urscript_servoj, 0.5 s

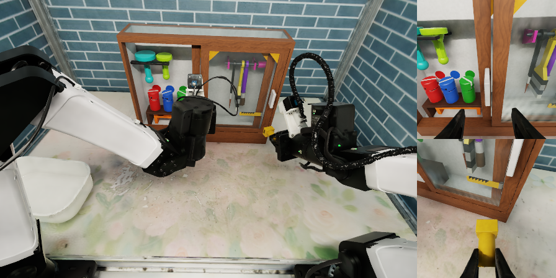R joints 15 61 22 9 -4 -2, 316 -206 134, 81 29 -50, 34 -94 0, 19. L joints -55 106 51 46 -54 -7, 370 14 197, 100 -1 -9, -1 -100 0, 56. Camera -118 -12 522, 74 -2 -68, 1 -100 3
servoj([0.2678, 1.0724, 0.3922, 0.1585, -0.0643, -0.0379]) # right
rq_move(204) # right
servoj([-0.9595, 1.8515, 0.8974, 0.7977, -0.9469, -0.1252]) # left
rq_move(102) # left

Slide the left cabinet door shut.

servoj([0.3285, 1.0914, 0.3953, 0.1696, -0.0154, -0.0088]) # right
rq_move(255) # right
servoj([-0.8523, 1.8882, 0.9556, 0.8025, -0.8275, -0.0999]) # left
